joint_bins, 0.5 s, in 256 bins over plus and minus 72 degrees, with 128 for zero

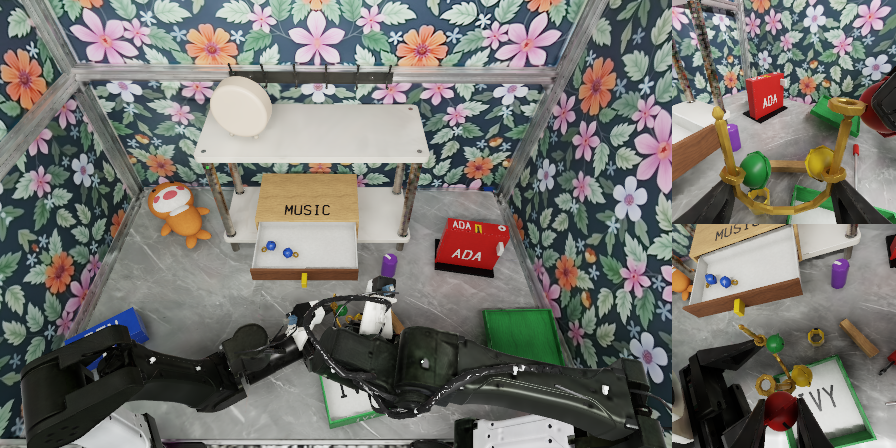R joints 77 67 66 -63 41 77, 167 -86 244, 71 18 -68, -5 -95 -30, 23. L joints -58 90 24 64 2 0, 210 -54 179, 48 -88 -4, -88 -48 0, 68. Camera -130 -44 883, 64 -1 -76, 0 -100 1

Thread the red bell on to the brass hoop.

128 128 128 128 128 128 34 128 128 128 127 128 128 155
